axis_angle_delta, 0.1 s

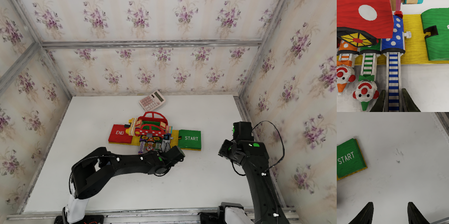R 237 -333 162, 42 -6 -91, -47 -87 -16, 50. L 305 -55 34, 68 -6 -73, -12 -99 -3, 22. Camera -126 -59 878, 65 -2 -76, -2 -100 1

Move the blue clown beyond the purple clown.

right position: 0.0 0.0 0.0; gripper: 5.0
left position: -0.1 -0.1 2.0; rotation: -0.81 -0.58 0.06 1.9; gripper: 0.0
